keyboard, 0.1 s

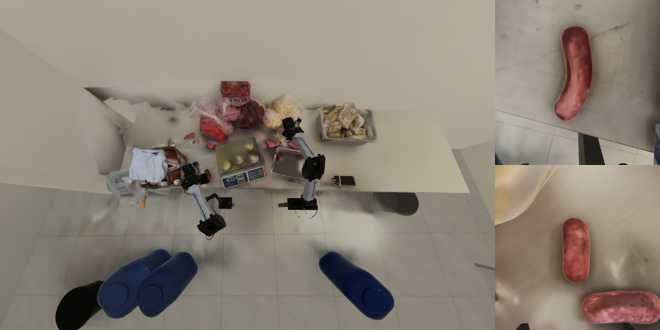R 302 952 530, 32 83 46, 82 1 -58, 57. L -330 938 188, -7 96 25, 96 0 26, 54. Camera 1085, -3 96 29, 100 3 0

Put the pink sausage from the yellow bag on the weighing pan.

R> d1 f3 w3 x1 L> x1
